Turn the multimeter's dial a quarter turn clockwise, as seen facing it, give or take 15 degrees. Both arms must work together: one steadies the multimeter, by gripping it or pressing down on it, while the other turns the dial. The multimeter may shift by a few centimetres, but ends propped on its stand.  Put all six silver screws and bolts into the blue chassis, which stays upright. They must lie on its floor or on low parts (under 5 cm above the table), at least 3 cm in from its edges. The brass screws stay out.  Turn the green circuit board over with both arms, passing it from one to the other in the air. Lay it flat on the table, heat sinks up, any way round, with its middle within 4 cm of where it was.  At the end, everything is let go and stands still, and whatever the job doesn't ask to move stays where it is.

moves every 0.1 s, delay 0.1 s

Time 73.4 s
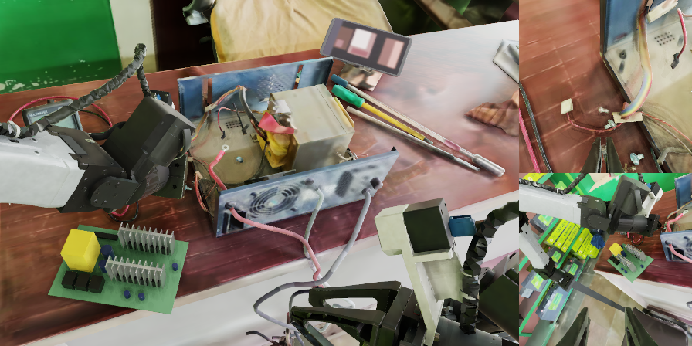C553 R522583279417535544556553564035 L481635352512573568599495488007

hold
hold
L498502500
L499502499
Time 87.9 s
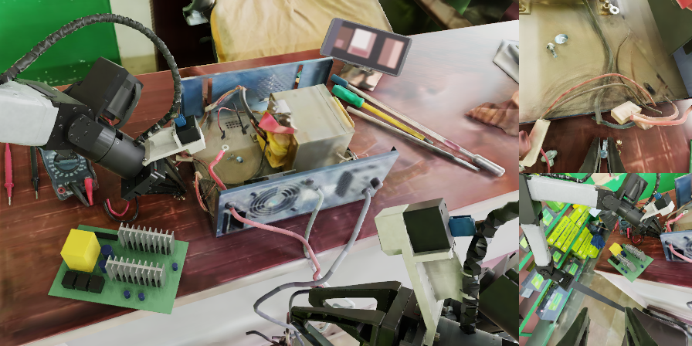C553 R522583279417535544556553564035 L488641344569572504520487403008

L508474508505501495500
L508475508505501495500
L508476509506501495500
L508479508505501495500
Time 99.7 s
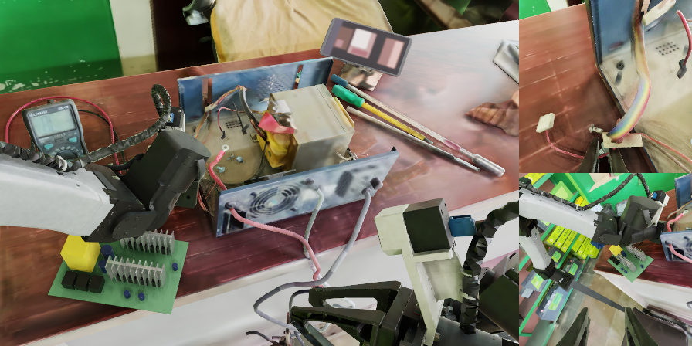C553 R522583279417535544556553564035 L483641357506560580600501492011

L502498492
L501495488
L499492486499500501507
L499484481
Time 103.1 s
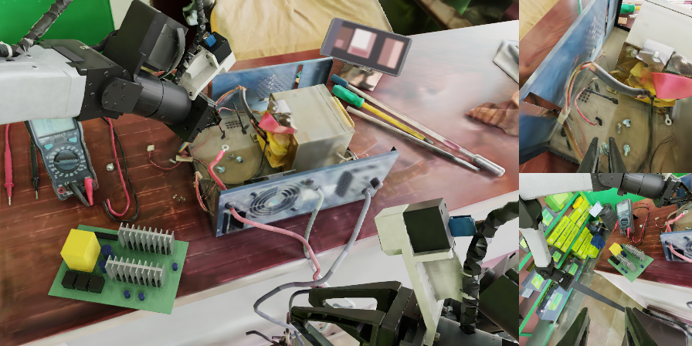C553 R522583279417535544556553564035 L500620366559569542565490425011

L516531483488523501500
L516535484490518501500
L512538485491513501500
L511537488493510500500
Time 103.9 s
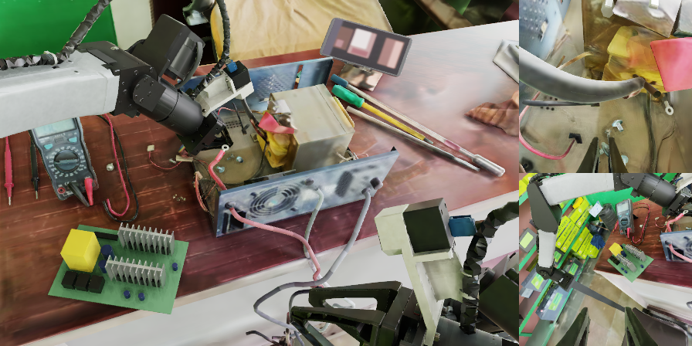C553 R522583279417535544556553564035 L505632364563575522549484414011

L507507494497505497500
L506508494497505498500
L505508495498505498500
L503508495498503499500
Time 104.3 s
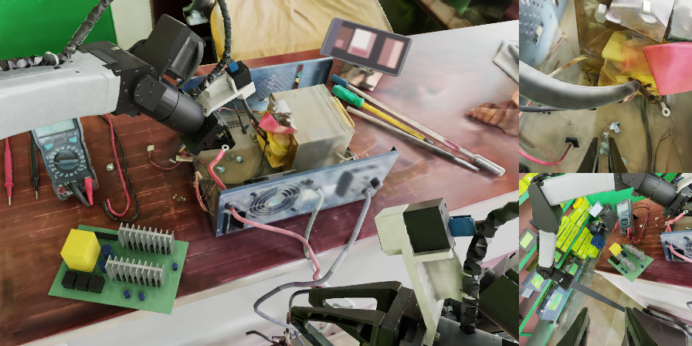C553 R522583279417535544556553564035 L506632363565573520547482413011

L501505496
L500502498
L500502498
L499502499
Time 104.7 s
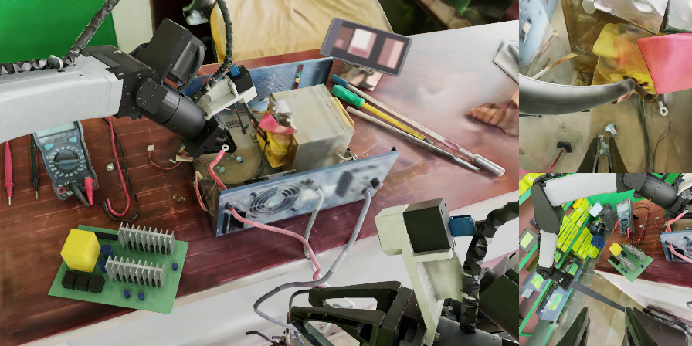C553 R522583279417535544556553564035 L507633362566573518545481413011

L499502499
L499502499
L499502499
L499502499
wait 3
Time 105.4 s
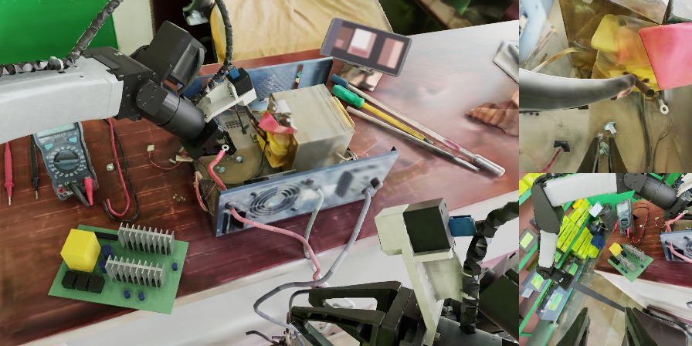C553 R522583279417535544556553564035 L507634362566573517545480413011

L500498501
L500498501
L500498502500500500514
L500498502500500500508
L500498502
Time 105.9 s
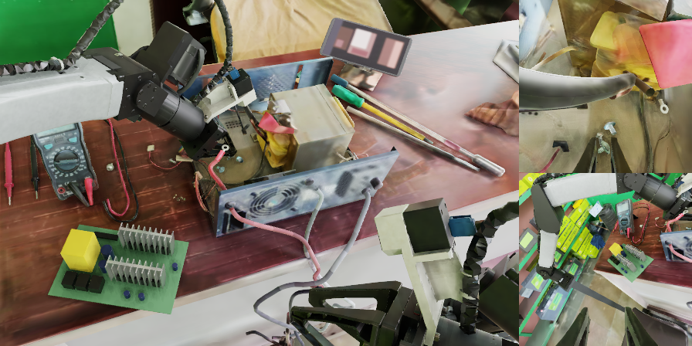C553 R522583279417535544556553564035 L507634362566573517545480413018

L500498502
L500498502
hold
hold
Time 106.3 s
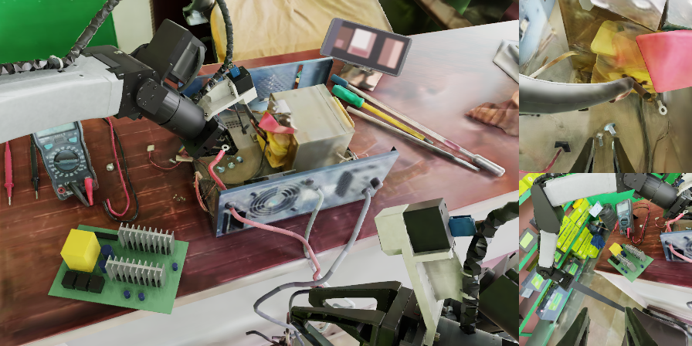C553 R522583279417535544556553564035 L507633362566573517544481413019

L498490499
L498477499
L470471499497492511505
L442471498495485520505
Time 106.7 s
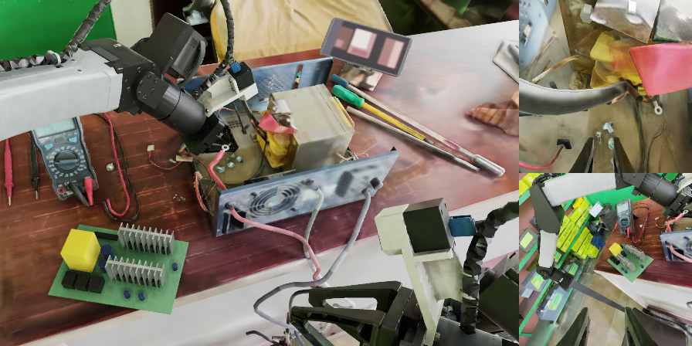C553 R522583279417535544556553564035 L507630362565574517545480413020

L421481492493480528500
L411481492493478531500
L429496492495481526500
L451514489496486520500
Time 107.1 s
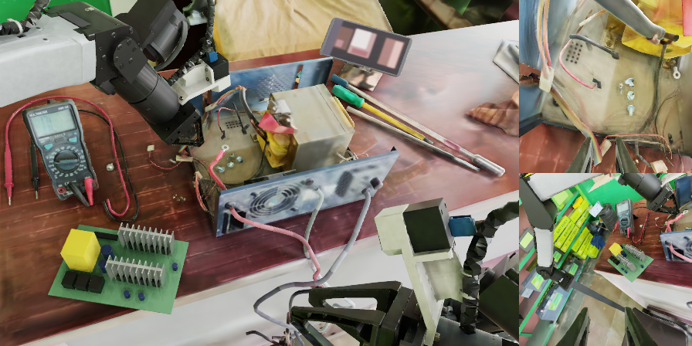C553 R522583279417535544556553564035 L489627361544588519561487421023

L473524488497491513500
L485521491499494507500
L495502499503496502500
L500492503505497500500
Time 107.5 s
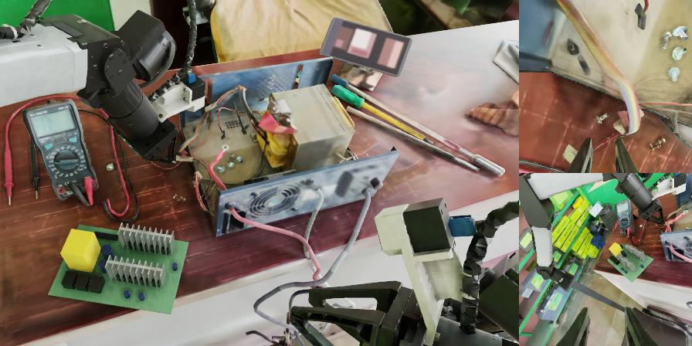C553 R522583279417535544556553564035 L479637357528595516568492427023

L501485504505498499500
L500485503504498499500
L499486501503498500500
L499486501503498500500
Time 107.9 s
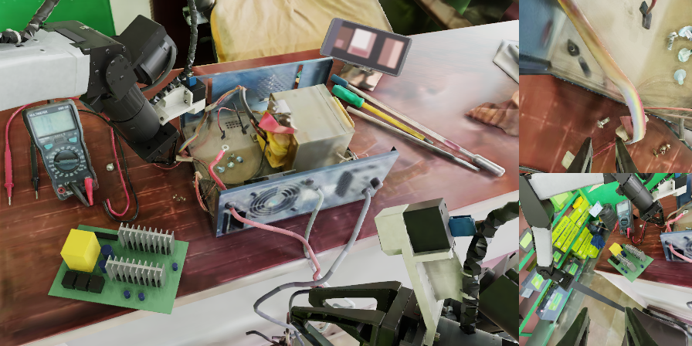C553 R522583279417535544556553564035 L479637358528594518568493427023

L499486500503498500500
L500487500
L500492501
L500498501
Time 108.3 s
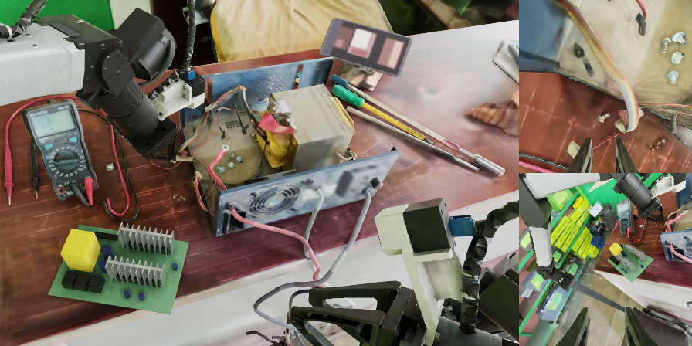C553 R522583279417535544556553564035 L479634358528594521569495428023

L499503500
L499504499
L499504499
L500504499
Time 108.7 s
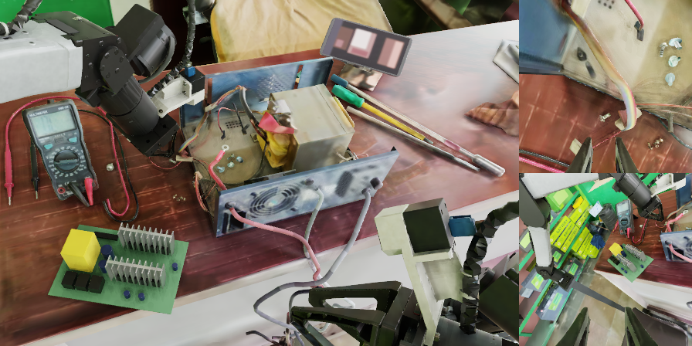C553 R522583279417535544556553564035 L479633358528593522570495428023

L500503499
L500503500
L500503499
L500503499
L500503500
L503511501
L506518503499501500500
L508523504
L509526505
L508523505
L507517505
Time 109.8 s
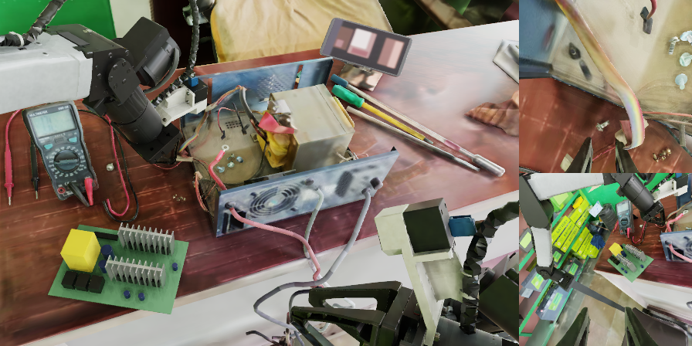C553 R522583279417535544556553564035 L480638358527594520569495428023

L506512505
L505512505
L504513502
L502513500
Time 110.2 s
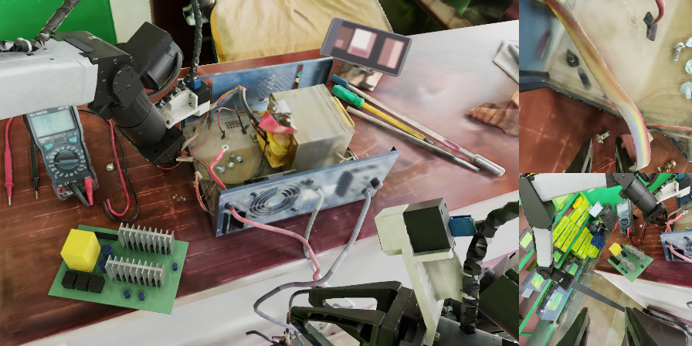C553 R522583279417535544556553564035 L482639359529593522569495428023

L501513499498500500495
L501513499498500500495
L501514498498500500495
L501514498
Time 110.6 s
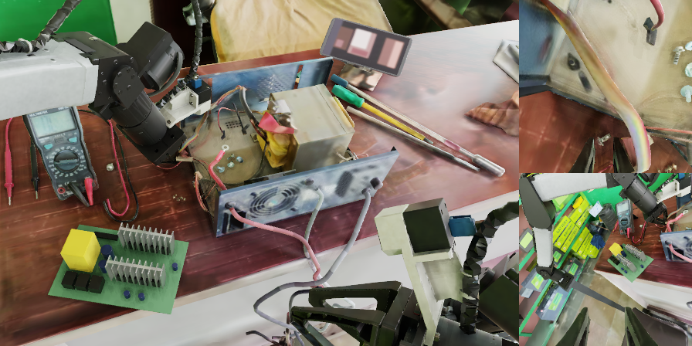C553 R522583279417535544556553564035 L482640360529593522569496428019

L500512497
L500508498
L500505498498500500495
L500505498498500500495
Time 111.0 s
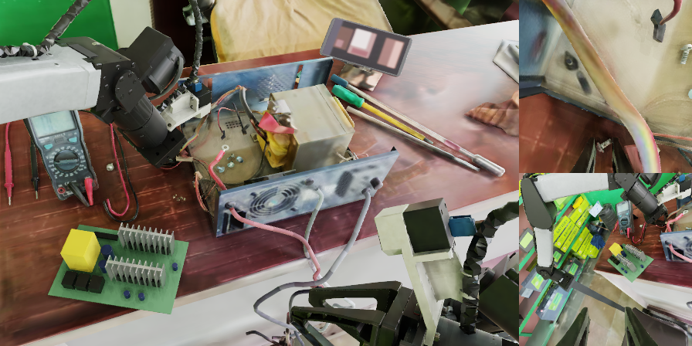C553 R522583279417535544556553564035 L482641360529593522569495428017

L500505497498500500494
L500505497498500500495
L500505497498500501495
L499505497498500501495
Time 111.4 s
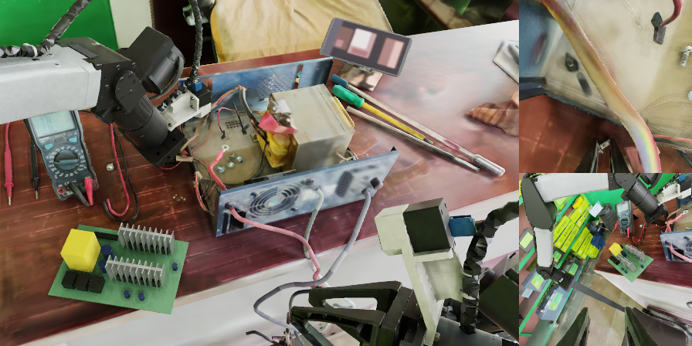C553 R522583279417535544556553564035 L482641360529593522570495428013

L499501497498501501507
L499497497
L499489497
L499483497
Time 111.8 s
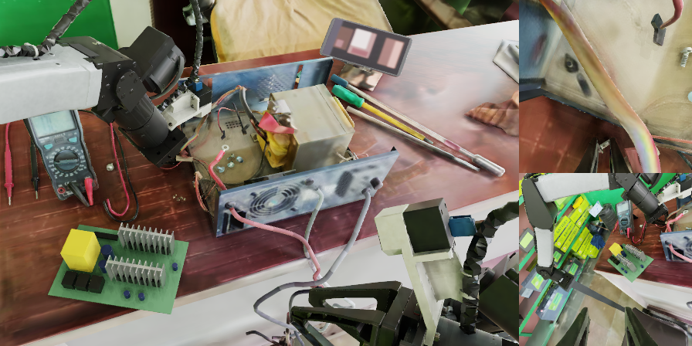C553 R522583279417535544556553564035 L482641360529593522570495428013

L499483498
L500483500
L501483503
L502483504503500499500
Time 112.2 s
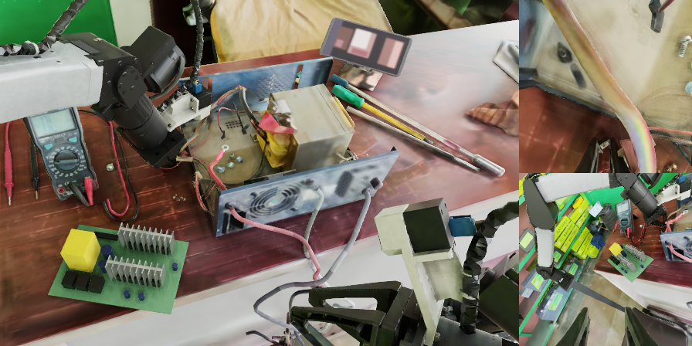C553 R522583279417535544556553564035 L482641358528594518570493428013

L502483505504500499500
L502483505504500499500
L502483506504500498500
L502484506504500498500
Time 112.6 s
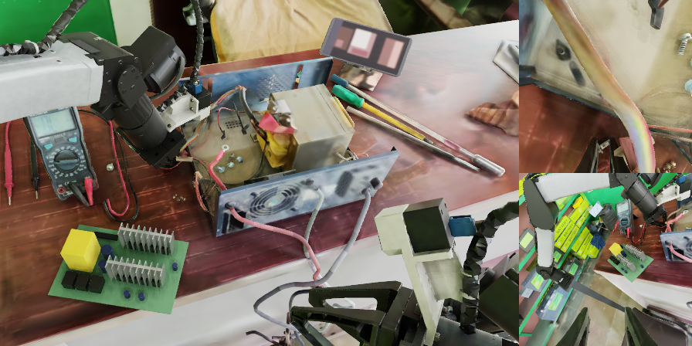C553 R522583279417535544556553564035 L481641358527595517570493428013

L502485506504500498500
L502486505504500499500
L502487505503500499500
L501487505503500499500
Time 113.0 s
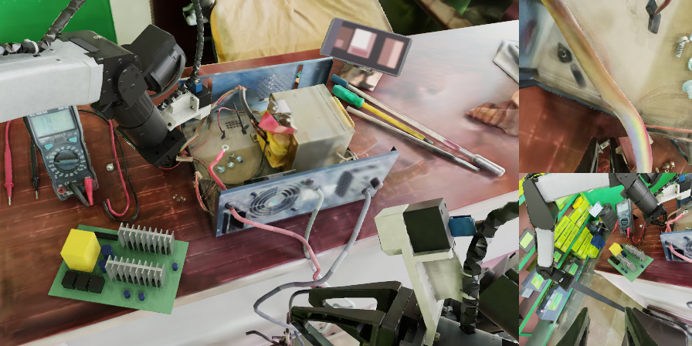C553 R522583279417535544556553564035 L482641358528594518569493428013

L501489503
L499494501
L498498500
L498501499
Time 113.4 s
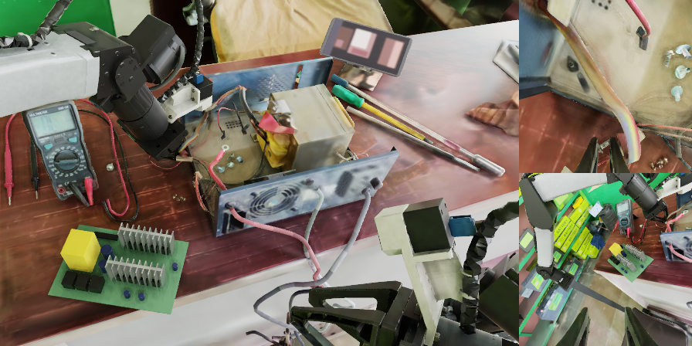C553 R522583279417535544556553564035 L483637359529594520569494428013

L498503499
L498503499
L499503499
L499503499
L499502499
L499502499
L500502499
L500502499
L494490498
L488479496500499500500
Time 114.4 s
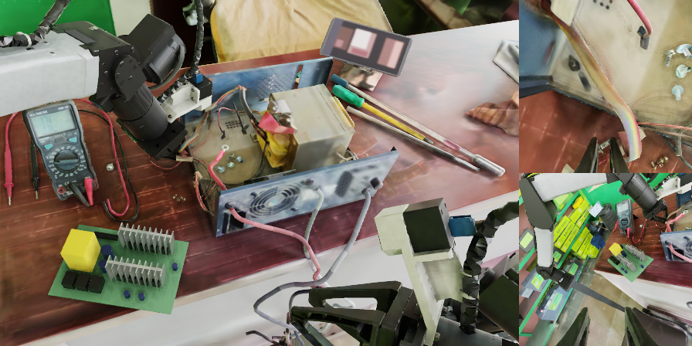C553 R522583279417535544556553564035 L482637359529594520570494428013

L503466497500501494500
L521457499501502488500
L548465509502504478500
L568475515501505472500
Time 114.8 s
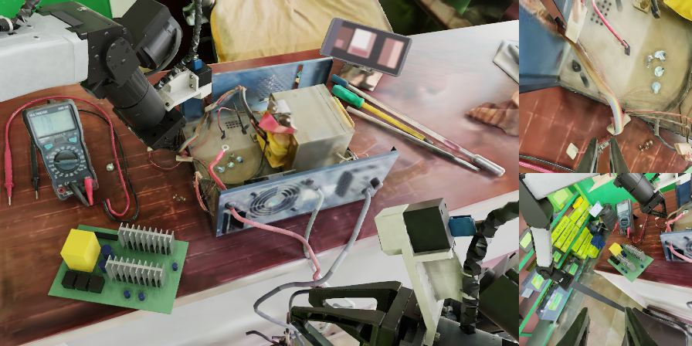C553 R522583279417535544556553564035 L484628359533592522568492427013

L572492515499505472500
L569513512496505474500
L548537503493504482500
L532546502494503487500
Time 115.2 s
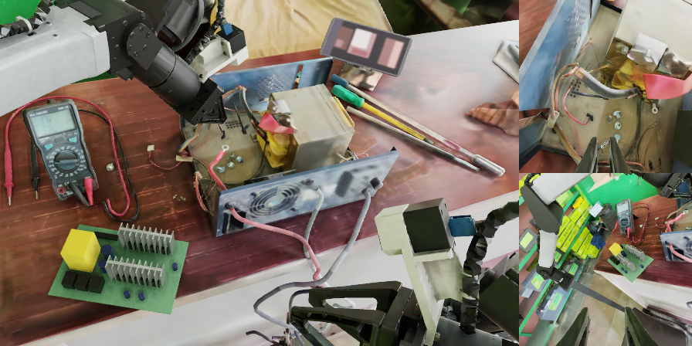C553 R522583279417535544556553564035 L503620365556579524561480424013

L519540503496501491500
L513536503498501493500
L510528503498501495500
L508523502498501496500
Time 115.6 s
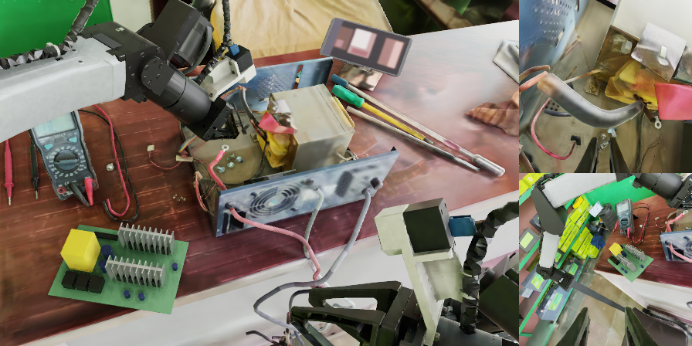C553 R522583279417535544556553564035 L507628365561576522559474424013

L508517502498501497500
L507517501498501497500
L506518500497501498500
L506518500497501498500
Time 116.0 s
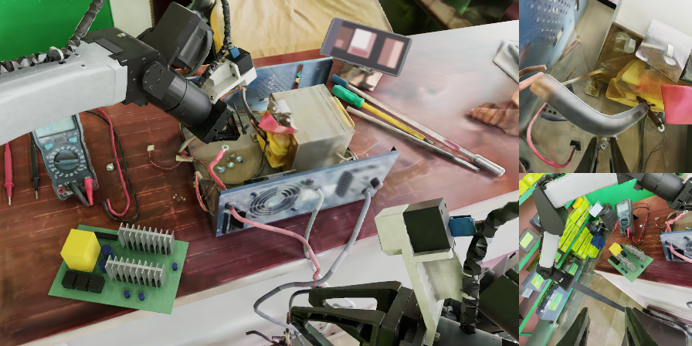C553 R522583279417535544556553564035 L508629366562575522559474423013

L505516499497500498500
L503509499
L503499500
L501498500
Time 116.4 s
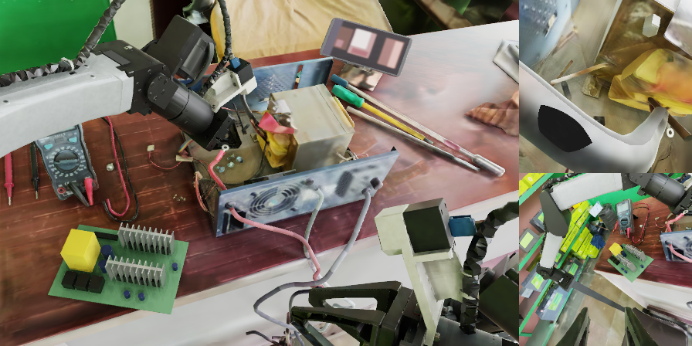C553 R522583279417535544556553564035 L509633366563575520558471424013

hold
L499501498
hold
L499498499
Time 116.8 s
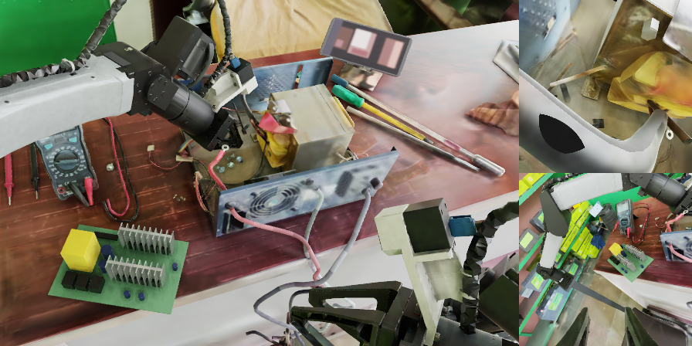C553 R522583279417535544556553564035 L509634366564574520558470424013

L500497500
L500496500
L500496500
L500496500
L500496500501500500514
L500496500501500500508
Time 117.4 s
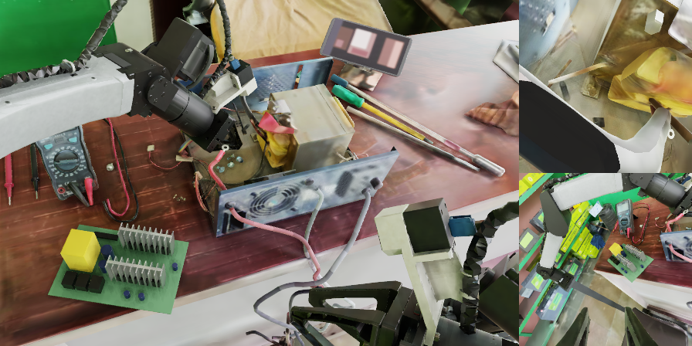C553 R522583279417535544556553564035 L509634365564574520558470424015

L500496501
L500495501
L500494502
L500494502
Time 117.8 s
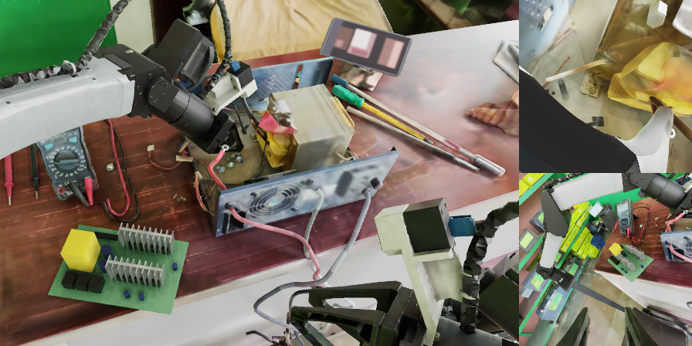C553 R522583279417535544556553564035 L509635365564575519558470424021

L500494502
L500482502
L500471502
L496457501501497501500
L492449499500494502500
L481465495498487506500
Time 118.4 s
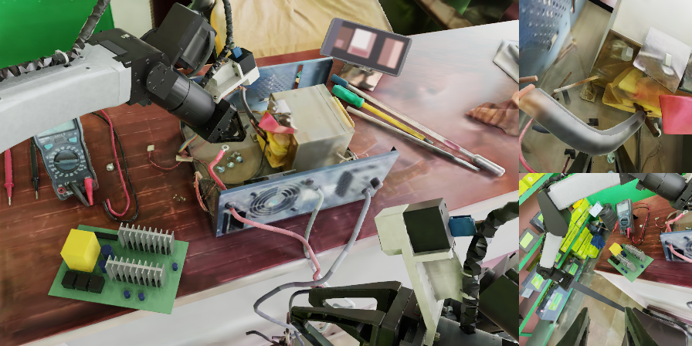C553 R522583279417535544556553564035 L509627366564574521558471424021

L474482492497481508500
L463502489496472512500
L457514492496465514500
L449518495497457516500
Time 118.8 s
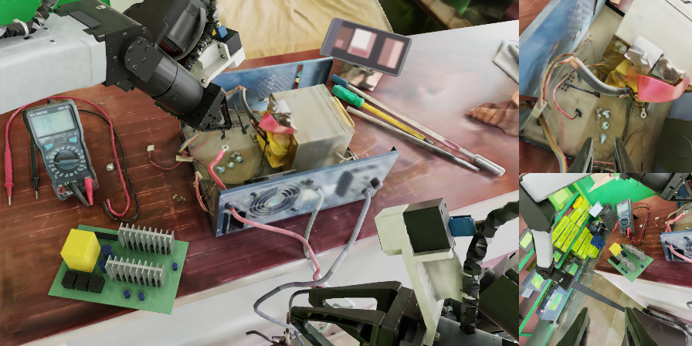C553 R522583279417535544556553564035 L501619361553580528573474437021

L442517497499451517500
L435516496499447518500
L431514495500444519500
L429515493499444520500
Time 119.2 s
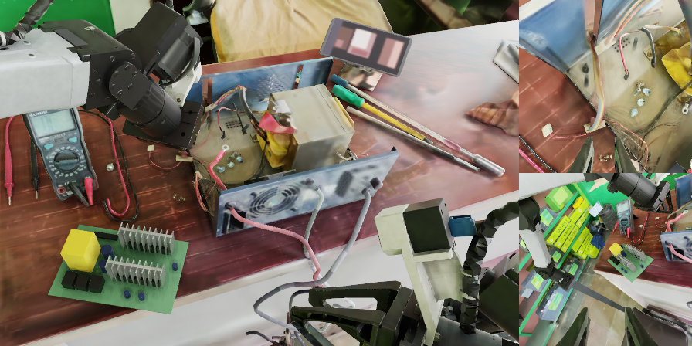C553 R522583279417535544556553564035 L486624357524588541596486474021

L427518488498445522500
L430522486497451521500
L435524487496456520500
L453529491497469516500
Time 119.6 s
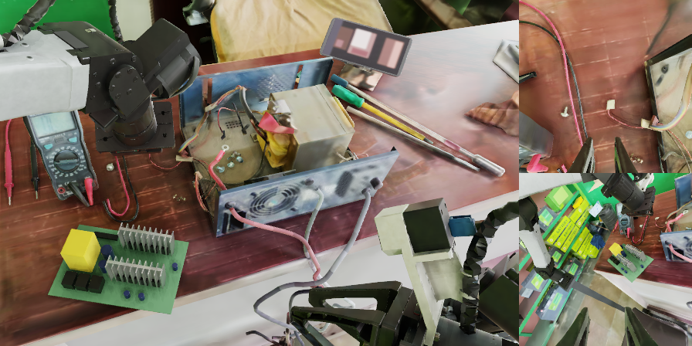C553 R522583279417535544556553564035 L470625354490590543597500523021

L466536494497481513500
L476532494496489511500
L480527495496494510500
L483523497496496509500
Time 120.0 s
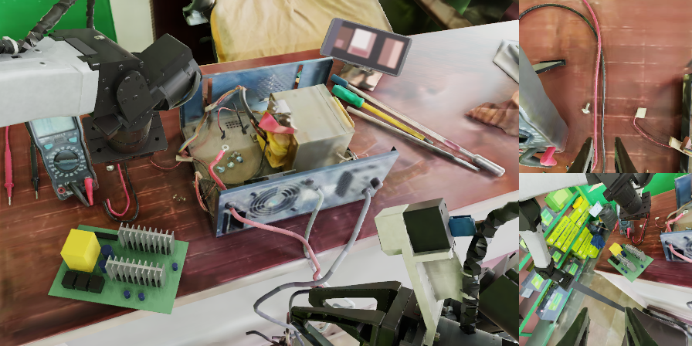C553 R522583279417535544556553564035 L465628353479589540592504540021

L483522497496497509500
L484522497496497509500
L484522497496497509500
L485520497496498508500
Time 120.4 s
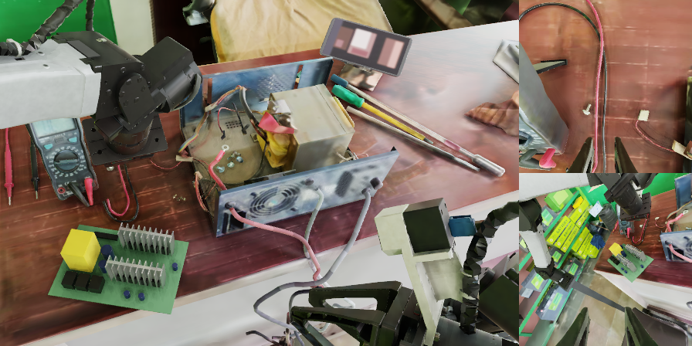C553 R522583279417535544556553564035 L464630353477589540591506541021

L488512497497498506500
L492503499499499503500
L497499499
hold
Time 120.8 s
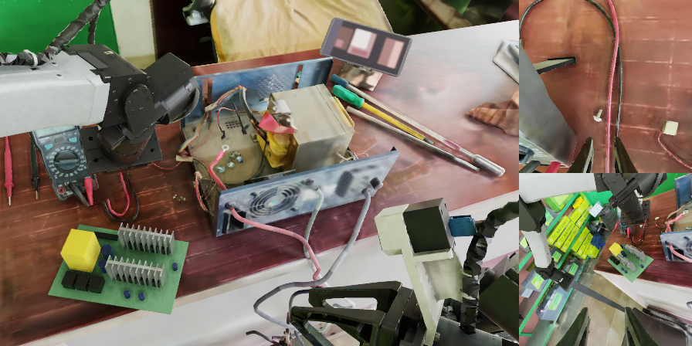C553 R522583279417535544556553564035 L460634352470588537590512543021

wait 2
L502498500
L502498500
L501498500
L502498500
L501498500
L502498500
L502498500
L499501502500502499500
L496504504501503499500
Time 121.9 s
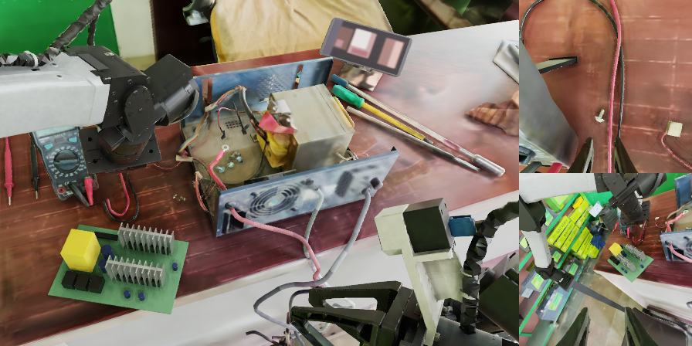C553 R522583279417535544556553564035 L460635352470588536589513543021

L493507506501504498500
L492505510502505497500
L495499513504505495500
L499494514504506494500
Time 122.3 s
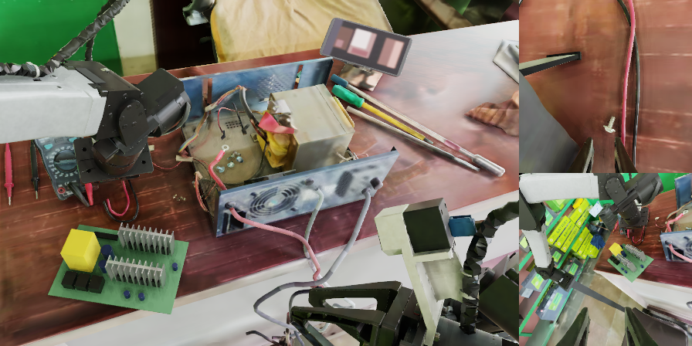C553 R522583279417535544556553564035 L456640351469588535590516541021

L503494512504505494500
L504495510503504495500
L504496507502503496500
L504496505501502496500
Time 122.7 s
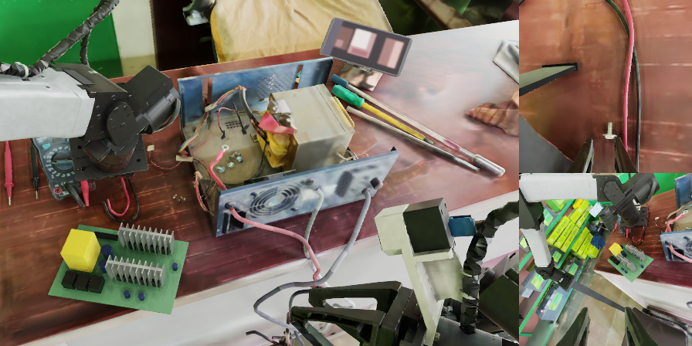C553 R522583279417535544556553564035 L455641353472588538591513538021

L503496503501502497495
L502497503501501497495
L502498502500501497500
L501500502500501497500
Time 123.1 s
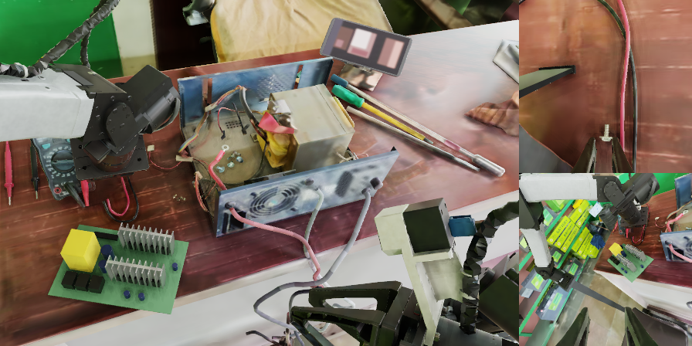C553 R522583279417535544556553564035 L455641354472588539592512538017

L501501502500501497500
L501502501
L501502502
L501502502
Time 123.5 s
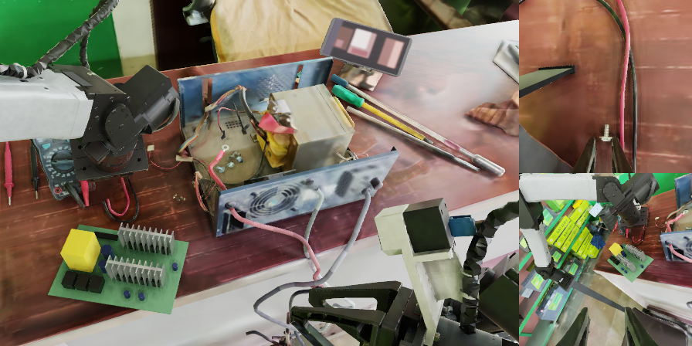C553 R522583279417535544556553564035 L455641354473588540592511538017

L501502501499501498495
L501502501499502498495
L501502501
L501502501
